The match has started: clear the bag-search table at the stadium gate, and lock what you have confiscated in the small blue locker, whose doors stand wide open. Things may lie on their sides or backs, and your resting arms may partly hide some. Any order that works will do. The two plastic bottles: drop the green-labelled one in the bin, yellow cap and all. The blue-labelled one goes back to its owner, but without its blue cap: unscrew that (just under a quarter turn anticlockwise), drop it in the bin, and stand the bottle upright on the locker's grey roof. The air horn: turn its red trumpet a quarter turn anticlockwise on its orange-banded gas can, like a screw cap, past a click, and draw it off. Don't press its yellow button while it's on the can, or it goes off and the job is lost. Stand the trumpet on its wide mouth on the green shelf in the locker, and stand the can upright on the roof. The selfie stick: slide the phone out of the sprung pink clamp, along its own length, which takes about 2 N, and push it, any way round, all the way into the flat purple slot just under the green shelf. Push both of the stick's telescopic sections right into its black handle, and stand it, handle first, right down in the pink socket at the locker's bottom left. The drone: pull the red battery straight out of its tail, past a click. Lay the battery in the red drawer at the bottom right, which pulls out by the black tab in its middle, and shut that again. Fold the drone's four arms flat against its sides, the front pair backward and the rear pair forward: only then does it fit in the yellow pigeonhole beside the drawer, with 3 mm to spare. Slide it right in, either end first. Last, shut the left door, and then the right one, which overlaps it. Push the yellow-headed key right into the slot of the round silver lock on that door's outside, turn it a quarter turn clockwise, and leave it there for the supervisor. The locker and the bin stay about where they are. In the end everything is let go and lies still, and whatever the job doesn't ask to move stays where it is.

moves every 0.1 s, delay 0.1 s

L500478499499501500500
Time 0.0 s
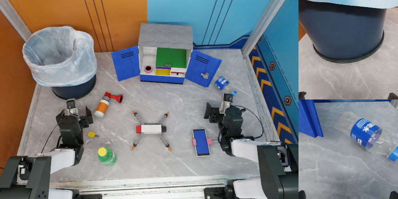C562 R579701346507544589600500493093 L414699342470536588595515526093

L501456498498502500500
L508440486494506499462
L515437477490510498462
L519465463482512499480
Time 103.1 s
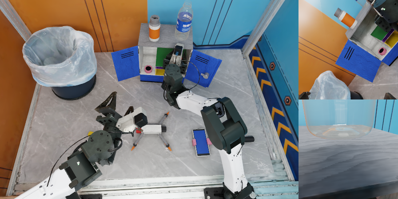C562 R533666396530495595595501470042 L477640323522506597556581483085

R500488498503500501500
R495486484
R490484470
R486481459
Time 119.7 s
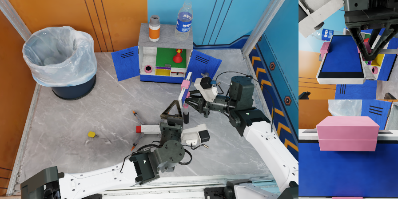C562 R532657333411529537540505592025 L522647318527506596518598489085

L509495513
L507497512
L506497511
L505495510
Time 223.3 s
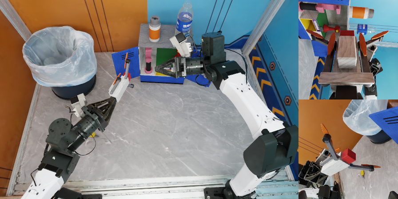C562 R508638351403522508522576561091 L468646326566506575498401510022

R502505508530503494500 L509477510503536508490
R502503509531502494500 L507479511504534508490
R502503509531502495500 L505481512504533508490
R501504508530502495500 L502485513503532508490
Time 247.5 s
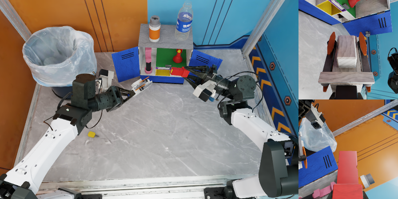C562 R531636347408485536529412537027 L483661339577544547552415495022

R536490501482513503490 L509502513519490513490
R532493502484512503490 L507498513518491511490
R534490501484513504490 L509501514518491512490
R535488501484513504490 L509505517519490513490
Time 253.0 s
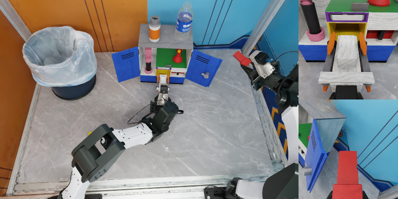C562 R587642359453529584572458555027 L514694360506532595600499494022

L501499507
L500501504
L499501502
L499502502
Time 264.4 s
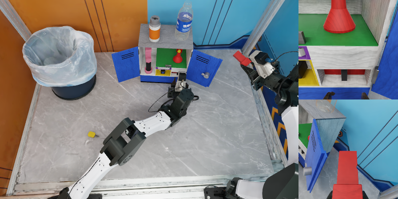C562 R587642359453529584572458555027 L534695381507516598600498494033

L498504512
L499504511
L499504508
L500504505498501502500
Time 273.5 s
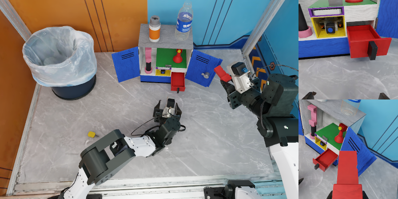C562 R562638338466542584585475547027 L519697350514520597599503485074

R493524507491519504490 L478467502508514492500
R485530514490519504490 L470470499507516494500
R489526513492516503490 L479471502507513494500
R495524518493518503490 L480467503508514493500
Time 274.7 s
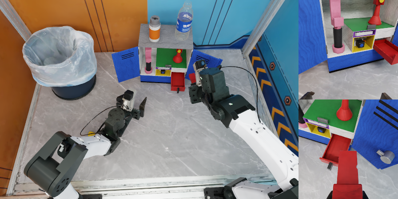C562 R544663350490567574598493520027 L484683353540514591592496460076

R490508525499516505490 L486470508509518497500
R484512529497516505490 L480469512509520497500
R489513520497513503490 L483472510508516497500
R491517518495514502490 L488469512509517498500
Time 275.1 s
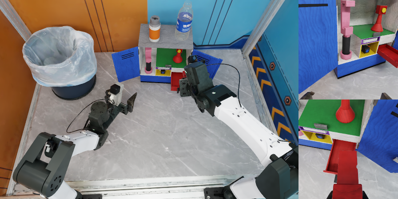C562 R537668357495570571600498509027 L474679357549510587587495451076

R490517518494515502490 L490466514509519498500
R486517524494515503490 L486464518510520498500
R490517517495513502490 L485471516508516498500
R499511506497509500490 L491481511506516500500
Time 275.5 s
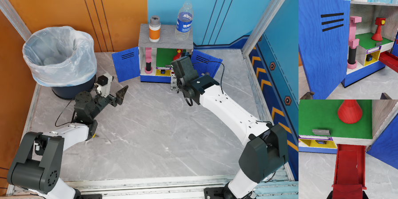C562 R531675365500575566600502498027 L467671363559504581581495442076

R505502499499507498490 L495491509504515500500
R505495500501505498490 L496494510503514501500
R505494501502504497490 L493494510503511500500
R504495501502503497490 L493493508503509500500
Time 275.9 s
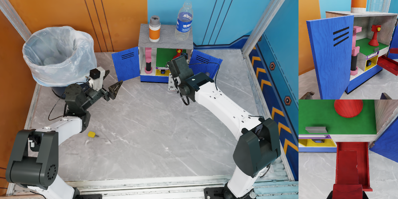C562 R531678365502577563600504493027 L463667366566502575575496434076

R504497501502502497490 L496494507504509500500
R503497501501502498490 L497495507503508500500
R502497501 L496496507503507500500
R501498501 L495496507503506500500
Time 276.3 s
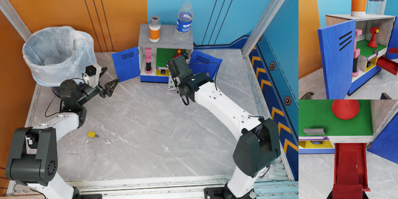C562 R532677365504577564600502491027 L461666368570501571571496430076

L494496508503506500500
R500502500 L496497507503505500500
R500502500 L498499505502505500500
R500502500 L500500503502504500500
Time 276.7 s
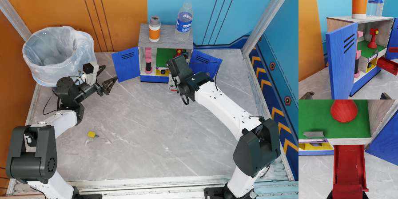C562 R532676365505576565600502490027 L459664369572500569569497428076

L500500504502503501500
L499500504502503501500
L499499504502503500500
L499499504502502500500
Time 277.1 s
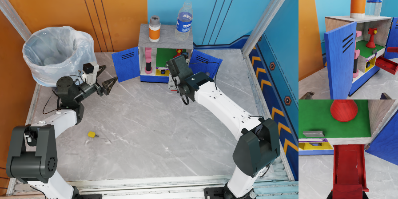C562 R532676365505576564600501490027 L460665369573500568568497427076

L499499502
L500498500
L500496500
L500496500
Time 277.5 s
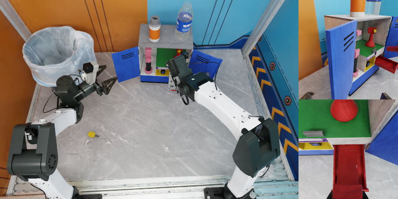C562 R532676365505576564600501490027 L459665369574500567567496426076

L499497501
L499498501
hold
hold
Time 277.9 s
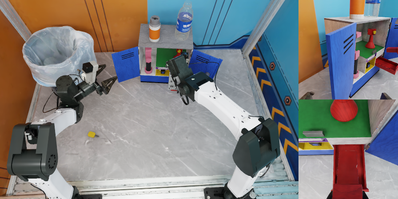C562 R532676365505576564600501490027 L459664370575499567567498425076

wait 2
R502510506501499500490
R505519512
R504519511
R505524511501498500490
R503522510502497500490
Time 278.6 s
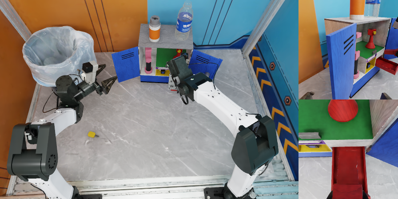C562 R532680367505576564599501490027 L459664370574499567567498426076

R501516509503497500490
R500514508503498500490
R500513507
R501514505
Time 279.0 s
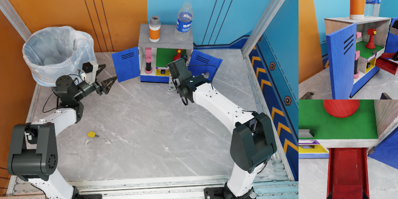C562 R533685369505576565600501491027 L459664370574499567567498426076

R502515504
R502515503
R502514503
R502513503
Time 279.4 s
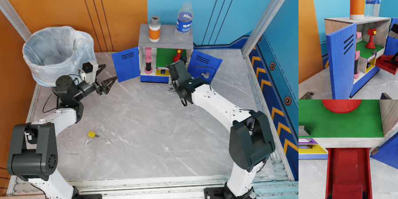C562 R533688370504575566600502492027 L459664370574499567567498426076

R502514503
R502511502
R502508501
R502506501
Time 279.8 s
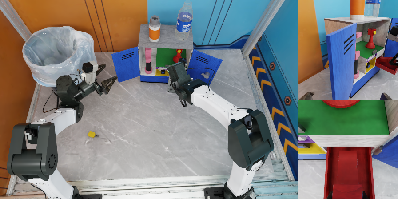C562 R533690371504575566600502492027 L459664370574499567567498426076

R502505501
R502505500
R502506500
R503505500
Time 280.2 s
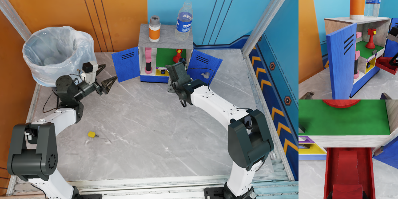C562 R533691371504574567600502492027 L459664370574499567567498426076

R502503499
R501503498
R501503497
R501503497
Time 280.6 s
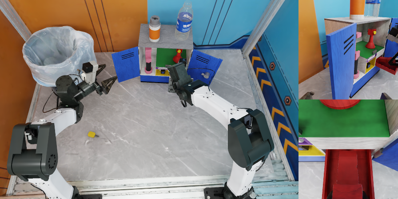C562 R533691371504574567600502492027 L459664370574499567567498426076

R501503497
R501503497
R501502497
R501502497
R500502497
R500502497
R501502497
R501502497
R500502497
R501502497
R501502497
R501502497
R501502497
R501502497
R501502497498500500514
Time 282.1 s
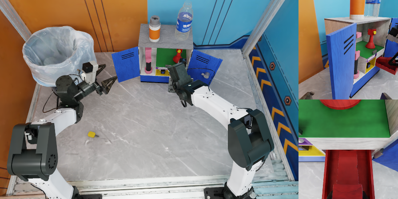C562 R533691371504574568600502492027 L459664370574499567567498426076

R500502498498500500509
R500502498499500500505
hold
hold
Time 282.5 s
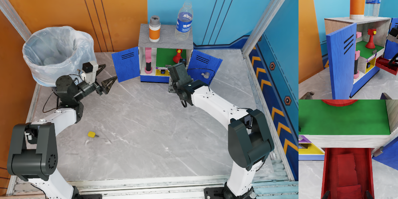C562 R533691371504574567600502493036 L459664370574499567567498426076

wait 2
R498490492
R496480485
R497476477502500499500
R495473474505500499500
R494477476514500499500
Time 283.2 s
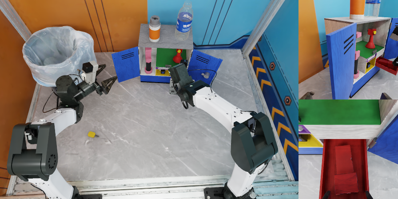C562 R534689366504576565600501492036 L459664370574499567567498426076

R494482481520500499500
R494481488527502500500
R492467501536503502500
R489456507542503504500
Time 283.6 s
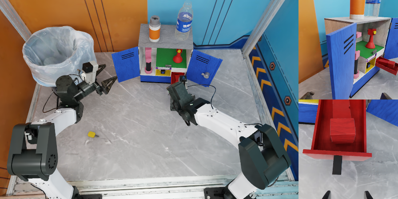C562 R535696351507575566600494496036 L459664370574499567567498426076

R488452508544503506500
R489456515542504506464
R490460521538504507464
R491461525535505508485
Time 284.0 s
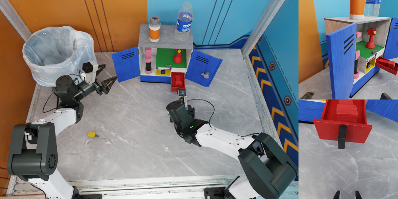C562 R534699345506558581600493498007 L459664370574499567567498426076

R492463524528504508500
R492468521525504507500
R492469519523503507500
R493474516522503506500
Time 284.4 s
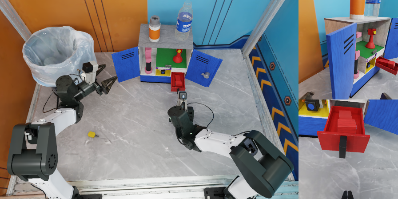C562 R534698347506545589600495496000 L459664370574499567567498426076

R493476514521503506500
R493475514521503506500
R493474514521503507500
R494471513519503507500
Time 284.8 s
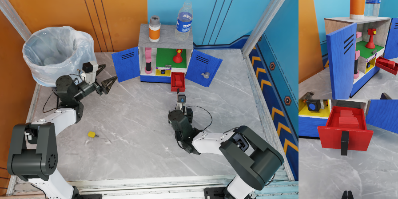C562 R533702347505539592600494497000 L459664370574499567567498426076

R494469513517504507500
R494467512516504507500
R494469512514504507500
R495471511513503506500
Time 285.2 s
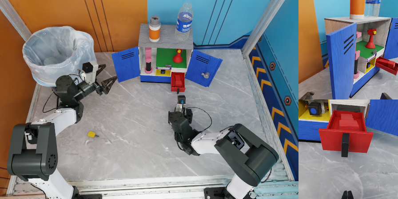C562 R533701348505535594600495496000 L459664370574499567567498426076

R495472511512503506500
R495474510512502506500
R494477510510502506500
R495481508508501506500
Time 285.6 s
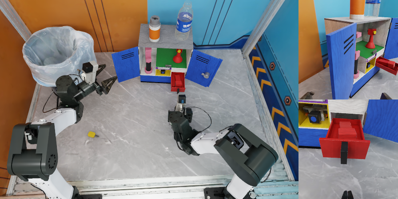C562 R533699349507531595600496494000 L459664370574499567567498426076

R496485506506500505500
R498491503504500503500
R499496501
hold
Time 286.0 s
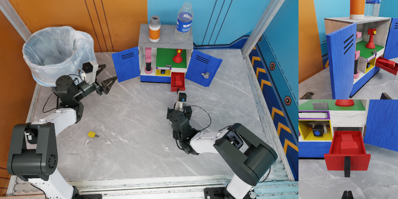C562 R532695351506525597600501493000 L459664370574499567567498426076

hold
hold
R500502499
R500502499
R500502499
R500502499
R500502499
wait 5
R501502503
R502502506
R503502509
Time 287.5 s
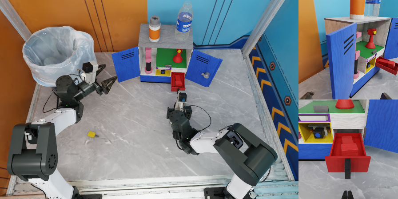C562 R532694351506524597600502493000 L459664370574499567567498426076

R501500509
R501498511
R501498512
R501499513
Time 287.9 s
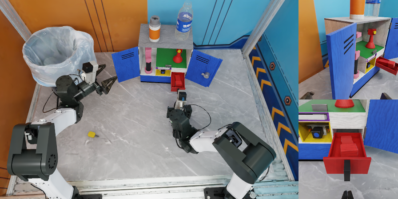C562 R532695352507525597600501493000 L459664370574499567567498426076

R501500511
R500499508
R499499505
R500499504
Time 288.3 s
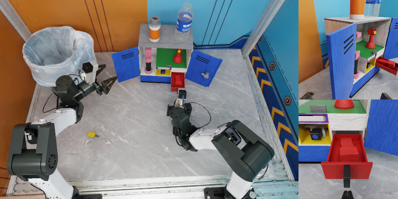C562 R532695354507525597600501493000 L459664370574499567567498426076

R500499504
R500499504
R500499504
R500500503
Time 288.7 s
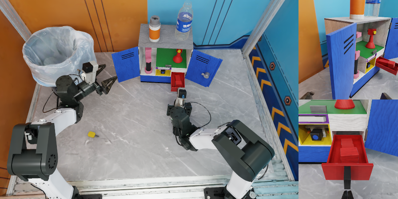C562 R532694355506525597600501493000 L459664370574499567567498426076

hold
hold
hold
hold
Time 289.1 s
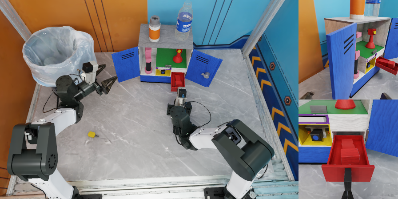C562 R532695355506525597600501494000 L459664370574499567567498426076

hold
R501499502
R501499504
R501499506
R501500507
R500501506
R500501507
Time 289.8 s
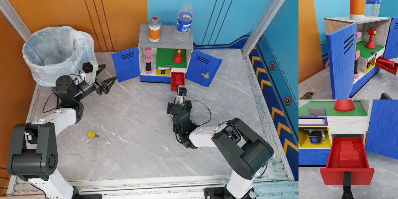C562 R532694357506525597600502493000 L459664370574499567567498426076

R500500508
R501500509
R501500508
R501500508
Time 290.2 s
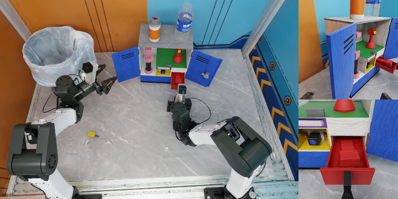C562 R532695360506525597600501493000 L459664370574499567567498426076

R501500508
R501500508
R501500508
R501500508
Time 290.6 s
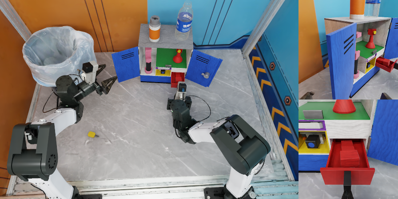C562 R533695362506525597600501494000 L459664370574499567567498426076

R501500508
R501500508
R501500509
R501500508
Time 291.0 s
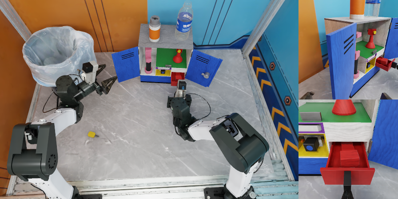C562 R533695364506525597600501494000 L459664370574499567567498426076

R501500508
R501500508
R501500508
R501500509
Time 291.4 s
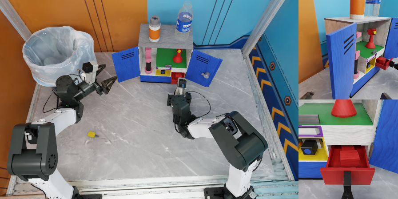C562 R533695367506525597600501494000 L459664370574499567567498426076

R501500509
R501500508
R501500508
R501500508
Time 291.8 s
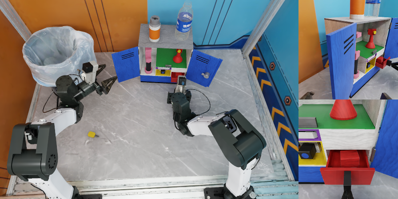C562 R533695370506525597600502494000 L459664370574499567567498426076

R501500508
R501500508
R501500509
R501500508
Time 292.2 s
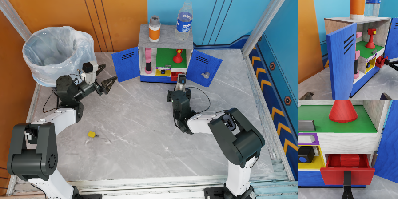C562 R533695372506525597600501494000 L459664370574499567567498426076

R501500508
R501500508
R501500508
R501500509
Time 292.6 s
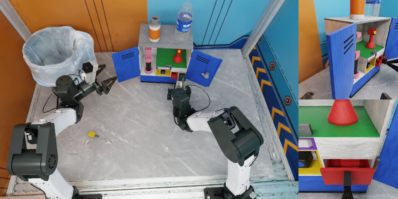C562 R533695375506525597600502494000 L459664370574499567567498426076

R501500509
R501500508
R501500508
R501500509
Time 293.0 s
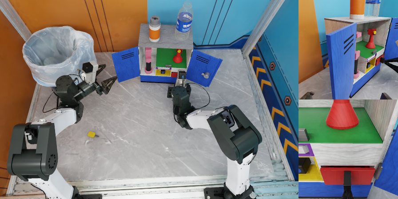C562 R534695377506525597600502494000 L459664370574499567567498426076

R501500509
R501500509
R501500508
R501500508
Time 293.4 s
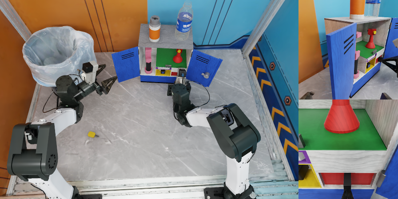C562 R534695380506525597600502493000 L459664370574499567567498426076

R501500507
R500501506
R500500506
R501500506
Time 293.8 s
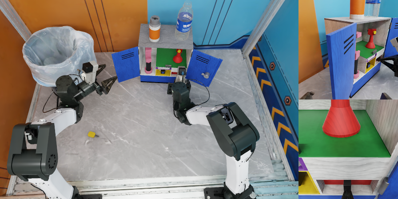C562 R534695382506525597600501493000 L459664370574499567567498426076

R501500506
R501500507
R501500507
R501500507
